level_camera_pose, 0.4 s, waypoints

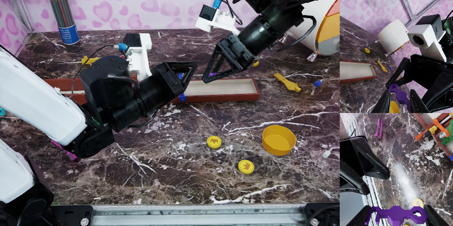R 81 366 461, -70 70 -15, 38 54 75, 66. L 29 349 459, 73 -1 68, 41 -79 -46, 27. Camera 540, -2 72 70, 100 2 0
R520592365430570485538554575066 L507587365573499568541421454027

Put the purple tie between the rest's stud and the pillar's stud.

R516583373416553495541570558060 L506580367556490582535413465026
